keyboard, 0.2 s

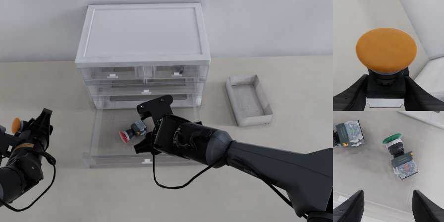R 3 579 308, -4 89 45, 94 -12 31, 51. L -329 566 327, -28 55 79, 47 -64 61, 36. Camera 697, 0 83 56, 100 0 0

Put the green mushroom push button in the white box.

R> d10 w12 k4 q6 l1 L> a2 r1 w3 k1 q3 l7 x7
